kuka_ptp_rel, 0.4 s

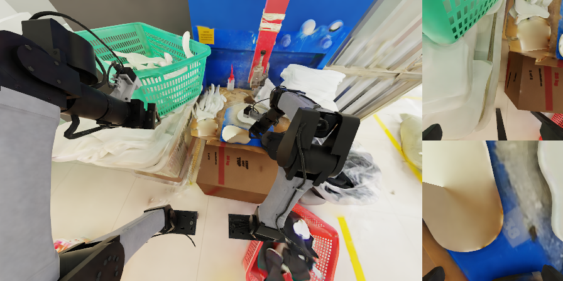R joints -11 121 97 -61 -13 -62, 427 -209 57, 12 22 -97, 78 -62 -4, 91. L joints 13 76 100 -84 7 12, 274 218 311, 49 0 -87, 0 -100 0, 92. Camera 47 -17 583, 51 7 -86, 6 -100 -4

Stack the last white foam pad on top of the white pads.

R: PTP_REL {A1 1.11, A2 -1.82, A3 -2.70, A4 0.53, A5 0.61, A6 -1.30}
R: GRIP(91.8)
